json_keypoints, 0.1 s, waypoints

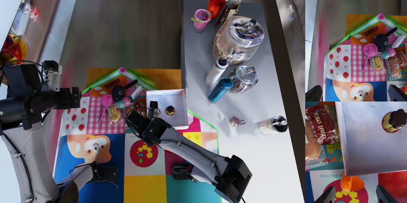R 191 -37 116, 30 -2 -95, -8 -100 0, 59. L 276 266 310, 50 -2 -87, -1 -100 2, 92. Camera 43 -26 889, 33 -2 -94, -2 -100 1
{"right": {"points": [154.4, -34.2, 230.2, 193.7, 2.5, 115.9, 187.4, -75.9, 115.6]}, "left": {"points": [216.6, 268.1, 414.0, 275.6, 209.9, 310.7, 276.4, 321.9, 308.8]}}

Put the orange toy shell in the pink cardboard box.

{"right": {"points": [125.7, -25.2, 229.8, 172.5, 7.0, 117.1, 160.6, -70.8, 117.4]}}
